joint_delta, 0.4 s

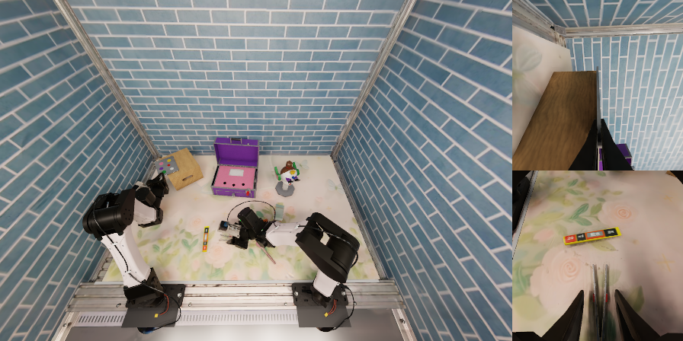R joints 51 101 42 10 -23 -23, 204 47 28, 9 72 -69, 99 -13 -1, 42. L joints 15 123 43 80 8 -90, 495 413 107, 99 12 0, 0 1 100, 4. Camera -54 -58 801, 64 -1 -77, -1 -100 1

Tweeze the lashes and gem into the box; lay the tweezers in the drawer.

R499525489543502503499 L500500499501500500496
